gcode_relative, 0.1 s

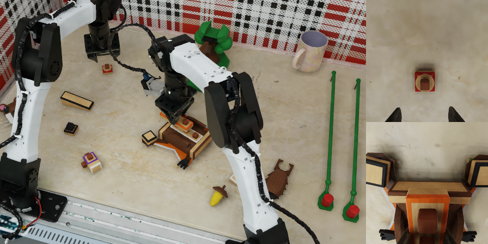R 310 -3 82, 0 0 -100, 93 -37 0, 31. L 497 287 72, 23 11 -97, 45 -89 0, 53. Camera -397 -216 952, 62 17 -77, 27 -96 0

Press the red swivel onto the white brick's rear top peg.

T1 G91 G1 X-0.4 Y-0.6 Z-0.7 A0.0 B0.0 C0.0 S0.0
T2 G91 G1 X0.0 Y0.0 Z0.0 A0.0 B0.0 C0.0 S53.1
